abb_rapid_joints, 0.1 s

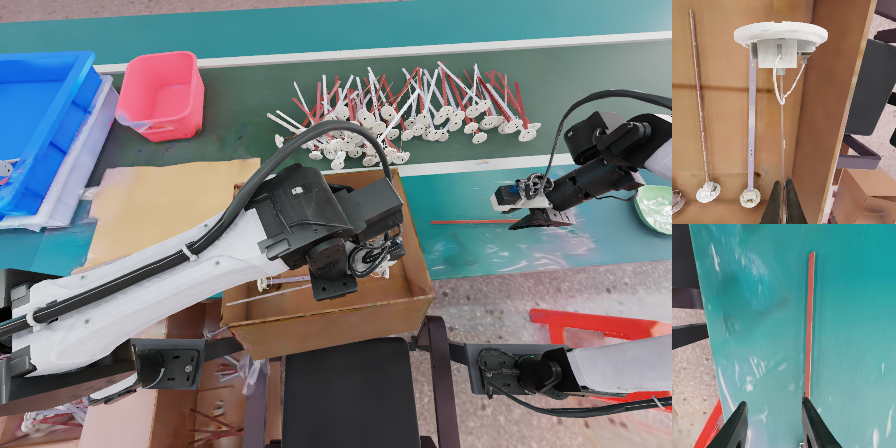R joints -6 104 81 -73 -15 -97, 313 -387 114, -6 28 -96, 100 3 -6, 35. L joints -63 125 125 -87 9 13, 170 4 170, -11 -12 -99, -96 -23 14, 2. Camera 96 1 613, 37 1 -93, 1 -100 -1
T_ROB_R: MoveAbsJ [-5.6,104.3,81.3,-72.7,-15.0,-97.0], vmax, fine, tool0;
T_ROB_R: g_MoveTo 35.2;
T_ROB_L: MoveAbsJ [-63.4,124.9,125.2,-87.1,9.5,12.7], vmax, fine, tool0;
T_ROB_L: g_MoveTo 1.8;

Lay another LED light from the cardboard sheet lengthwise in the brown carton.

T_ROB_R: MoveAbsJ [-11.2,106.7,85.1,-73.2,-14.3,-102.9], vmax, fine, tool0;
T_ROB_R: g_MoveTo 36.3;
T_ROB_L: MoveAbsJ [-63.7,132.0,129.4,-85.6,12.2,13.8], vmax, fine, tool0;
T_ROB_L: g_MoveTo 0.0;
